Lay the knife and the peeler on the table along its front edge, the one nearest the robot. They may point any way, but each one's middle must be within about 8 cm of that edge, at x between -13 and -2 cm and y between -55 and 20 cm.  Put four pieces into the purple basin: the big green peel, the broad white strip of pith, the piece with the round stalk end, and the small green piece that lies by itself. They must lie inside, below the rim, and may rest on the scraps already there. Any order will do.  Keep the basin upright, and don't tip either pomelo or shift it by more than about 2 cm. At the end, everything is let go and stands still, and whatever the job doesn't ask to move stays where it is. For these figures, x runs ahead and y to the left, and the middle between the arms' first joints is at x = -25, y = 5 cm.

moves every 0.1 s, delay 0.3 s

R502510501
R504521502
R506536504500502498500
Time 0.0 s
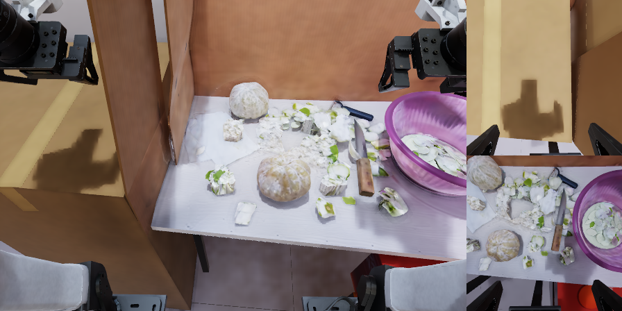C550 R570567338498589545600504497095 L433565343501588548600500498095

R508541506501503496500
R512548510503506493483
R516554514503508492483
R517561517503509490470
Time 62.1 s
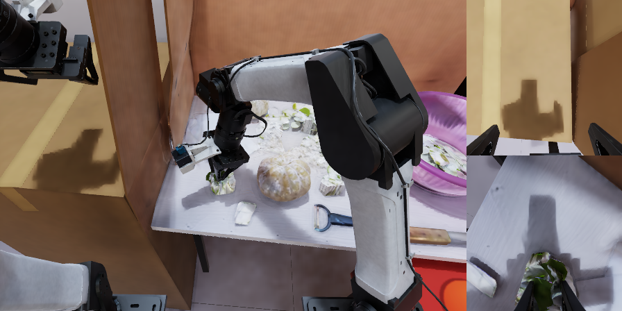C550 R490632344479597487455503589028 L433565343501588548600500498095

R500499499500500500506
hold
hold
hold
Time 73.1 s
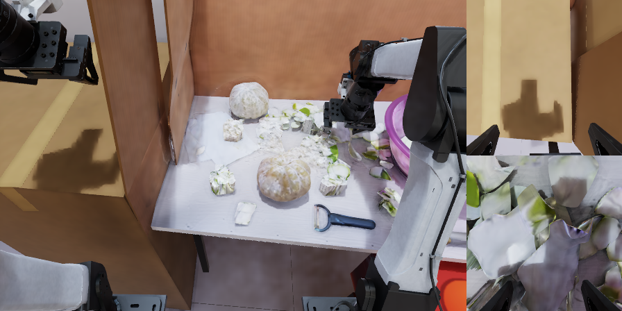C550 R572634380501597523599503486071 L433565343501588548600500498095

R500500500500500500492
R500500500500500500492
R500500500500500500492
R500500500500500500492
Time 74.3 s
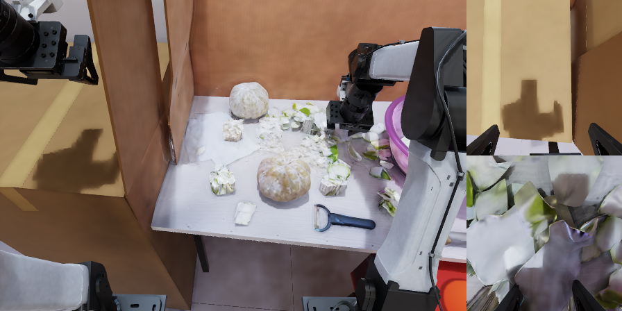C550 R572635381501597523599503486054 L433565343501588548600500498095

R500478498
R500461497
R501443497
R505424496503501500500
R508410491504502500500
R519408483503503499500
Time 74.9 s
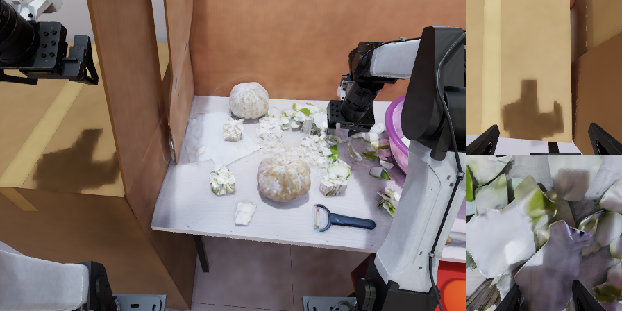C550 R572632380500598520599503485054 L433565343501588548600500498095

R529412475501503500500
R548435466499503500500
R560454460498502500500
R565482458
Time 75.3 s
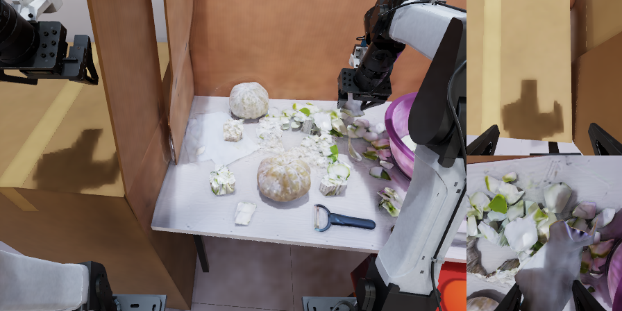C550 R574609381502597526599503484054 L433565343501588548600500498095

R564497463500498501500
R560510471502497500500
R557521476504496500500
R556527484506495499500
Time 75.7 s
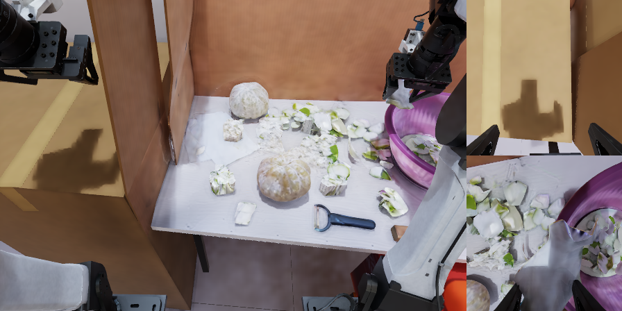C550 R596599371504597523597502476054 L433565343501588548600500498095

R556531489507495498500
R554536493507495498500
R551544496505495498500
R542543498504495499500
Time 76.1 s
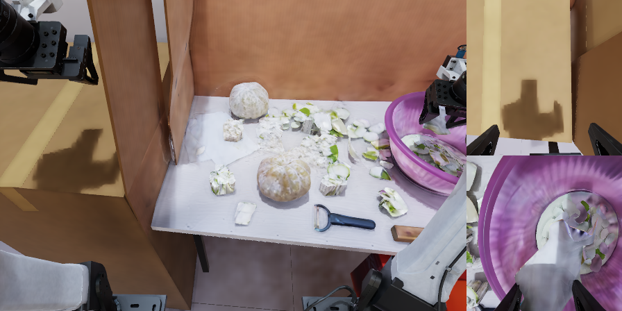C550 R615609360503598521596503473054 L433565343501588548600500498095

R536538500504495499500
R526527502505495499500
R519520502504496499500
R510511503504496500523
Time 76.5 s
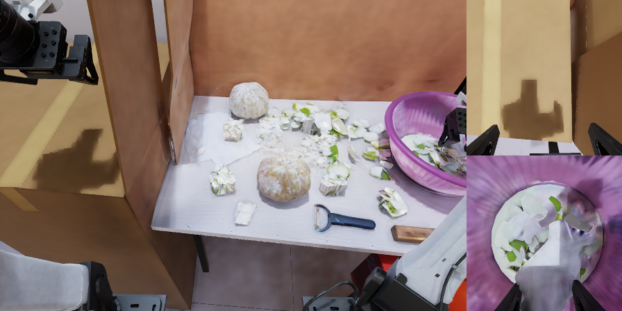C550 R631623356503597522596503473054 L433565343501588548600500498095

R505507503503497500523
R501505502502497501514
R498504500501498502500
R498503500501498502500
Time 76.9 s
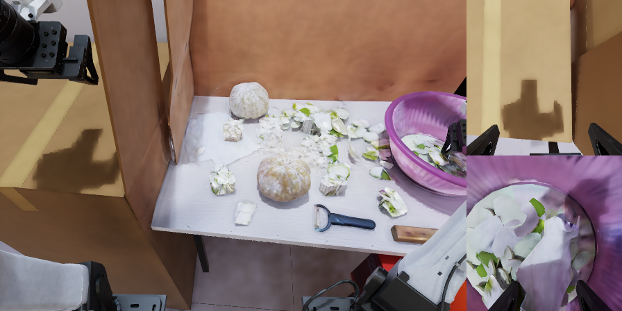C550 R637629356505597525597501475068 L433565343501588548600500498095

R498504500501498503500
R498503499
R499503499
R499502499
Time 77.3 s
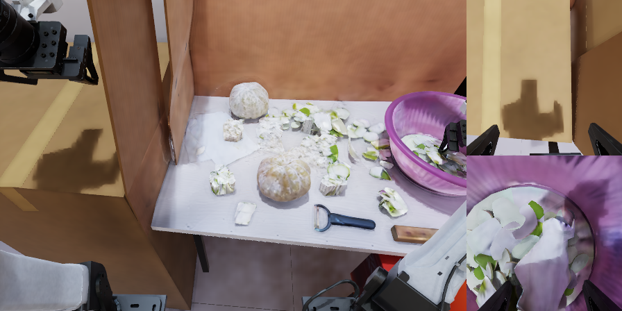C550 R637629356505596526597501476075 L433565343501588548600500498095

hold
hold
hold
hold
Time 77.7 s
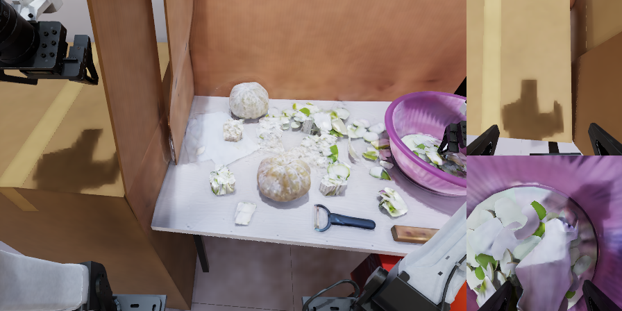C550 R637630356503596527597503477075 L433565343501588548600500498095

R500489499
R500478500
R493464501
R486454503
R468446503502501498495
R452434506503501497495
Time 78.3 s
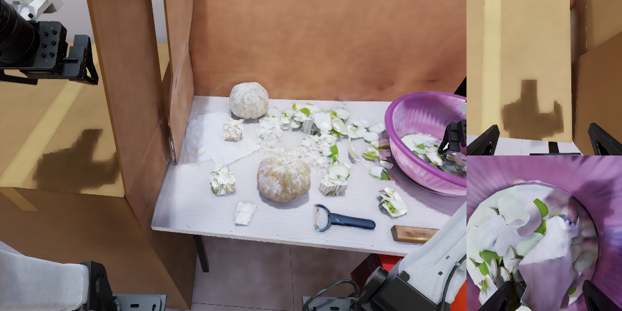C550 R636628356501597526597505478075 L433565343501588548600500498095

R440425509504501495492
R434427507503502495492
R432442502501504493492
R432453499498505490492
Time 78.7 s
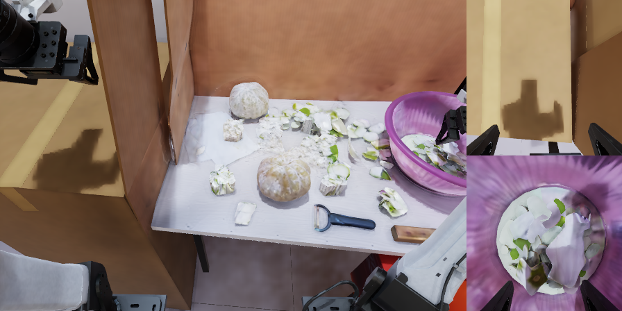C550 R627617357499597525598506479070 L433565343501588548600500498095

R431471498497506486492
R432483499498507483492
R450514497498508481492
R470535500500509479492
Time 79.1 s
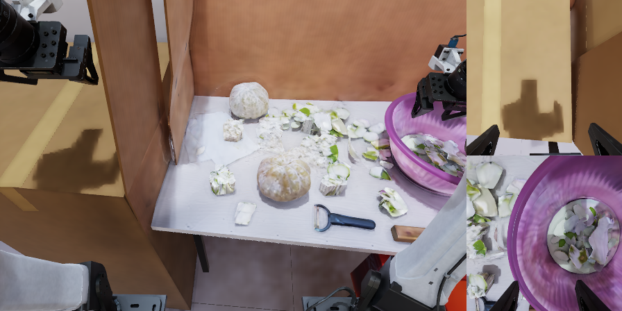C550 R603601361504597525599501483059 L433565343501588548600500498095

R495549503503510479492
R510549509507509478492
R517539516510507481492
R517534520511505483492
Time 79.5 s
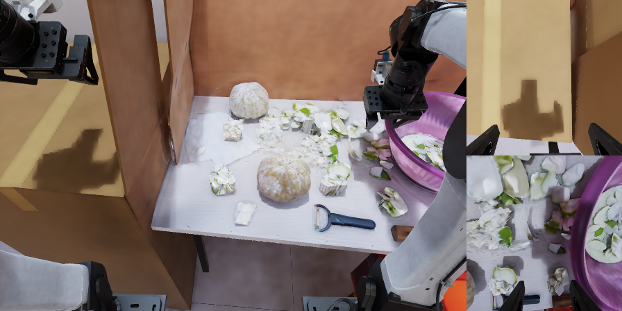C550 R582611358515598514598487487047 L433565343501588548600500498095

R519525521509504480492
R520518518507503475492
R521510517506502472492
R523506513505502471492
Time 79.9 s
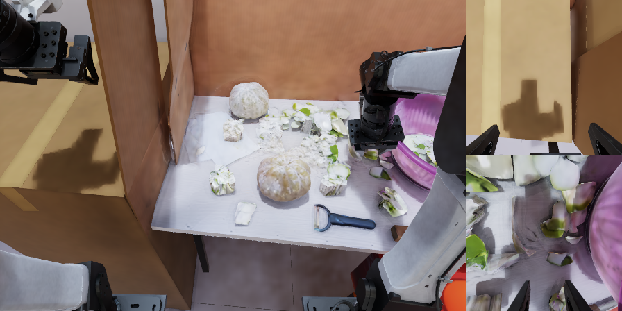C550 R584629357529595511595473484035 L433565343501588548600500498095

R524499511504502472492
R523495510504502474492
R519491509504501478492
R516490507504501482492
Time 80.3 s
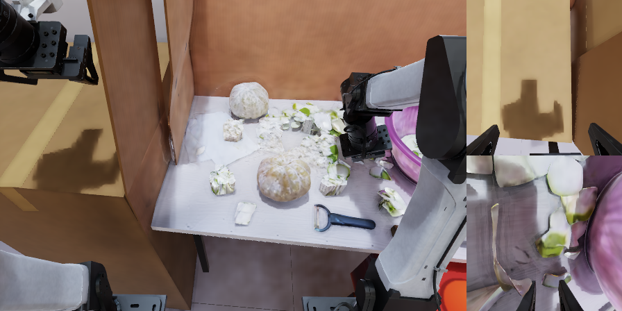C550 R588638358548587510588454486024 L433565343501588548600500498095

R512489506505501486493
R508489505505501489494
R505489505504501492495
R504490505504501493495
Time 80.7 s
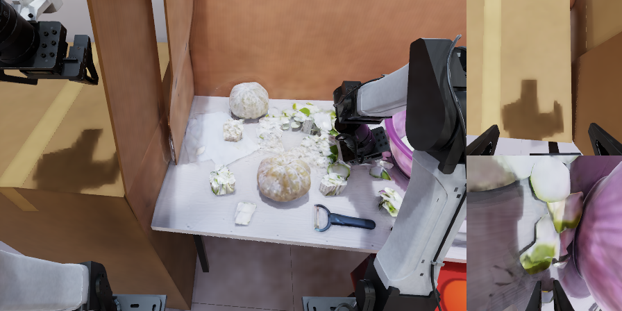C550 R592639359561579509579441487012 L433565343501588548600500498095

R503490505504501494500
R503490505504501494500
R502491504504501495500
R502493503503501497500
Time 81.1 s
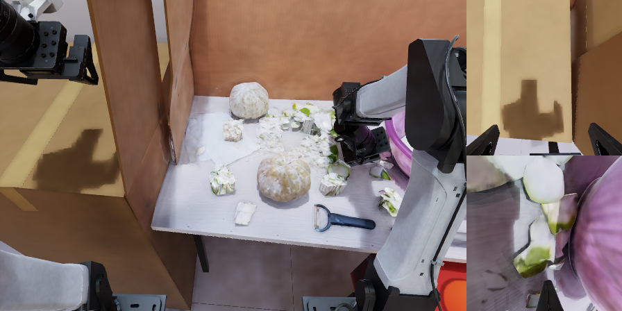C550 R593639360563577509577438486000 L433565343501588548600500498095

R502495501502501498500
R501496500
R500497500
R500497500
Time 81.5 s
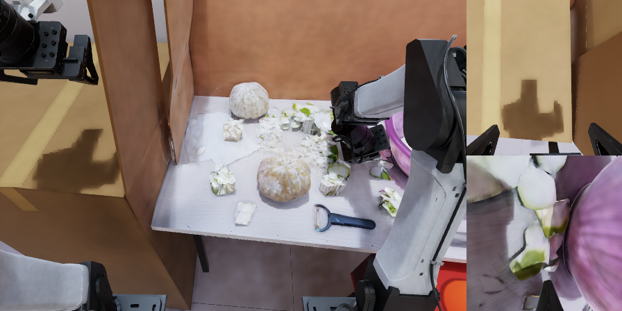C550 R594637361567574511575435485000 L433565343501588548600500498095

R500498500
R499498500
R499498500
R499498500
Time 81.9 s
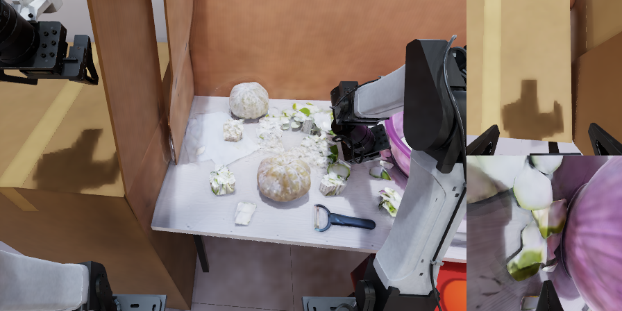C550 R594637361567573511574434484000 L433565343501588548600500498095

hold
hold
hold
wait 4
R504503500499500497500
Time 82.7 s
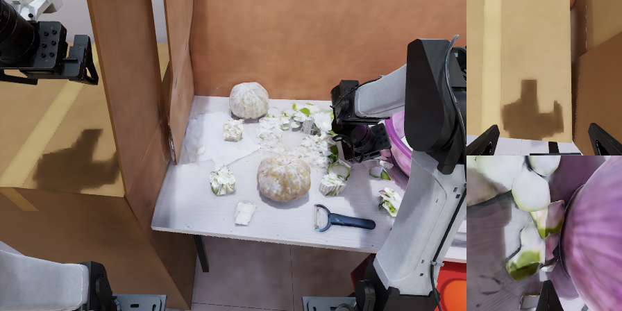C550 R594636361567573511574435484000 L433565343501588548600500498095

R508505500498500493500
R512506501498500489500
R514507501497499487500
R514510501496499487500
R510511501495499490500
R510510501496500490500
R511509502496500490500
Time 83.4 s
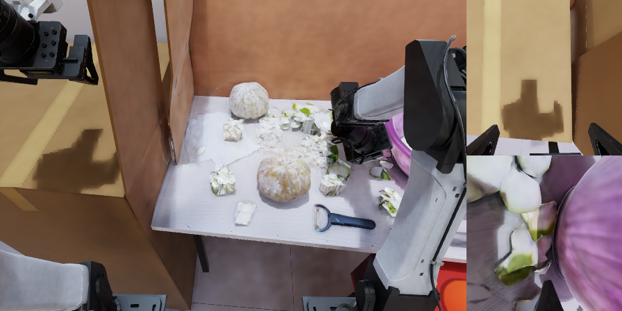C550 R596636361573568512569429484000 L433565343501588548600500498095

R510509501496500491500
R508511500496500493500
R507511500496500495500
R506510499497500497500
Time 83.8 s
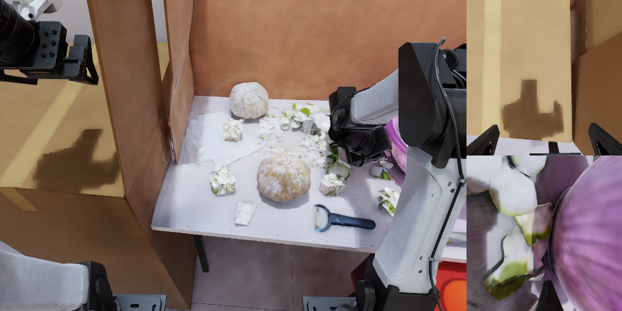C550 R598637361577562511563424485000 L433565343501588548600500498095

R505510499496500497500
R505510498497500498500
R505510498497500498500
R504510498497500498500
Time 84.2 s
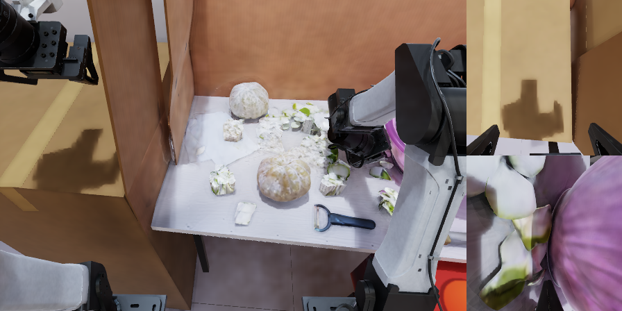C550 R599637362579560511561422485000 L433565343501588548600500498095

R504508498497500498500
R503505498
R502501499
hold
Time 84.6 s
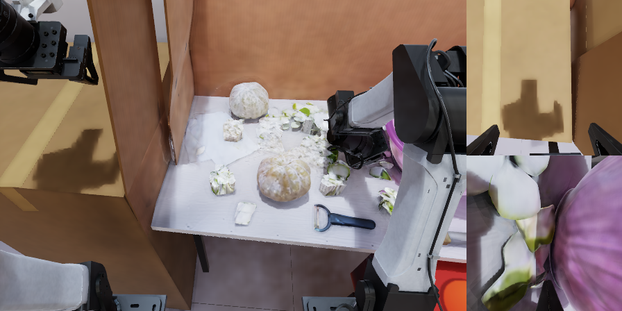C550 R599639362580560510560421487000 L433565343501588548600500498095

hold
hold
hold
R500502500500501501500
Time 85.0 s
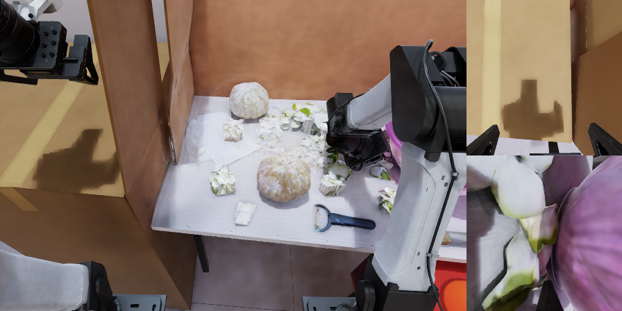C550 R600639361580559510560421488000 L433565343501588548600500498095

R500505500500501502500
R500506500
R500506500
R500505501
R500505501
R500505501
R500506501
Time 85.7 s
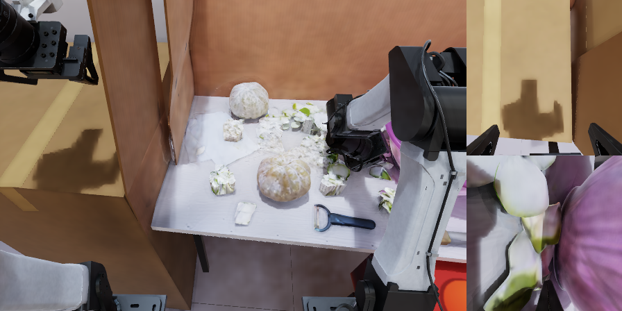C550 R600640361580559509559420489000 L433565343501588548600500498095

R498506500501500504500
R496506500501500505500
R494507500502500508500
R491507500502500511500
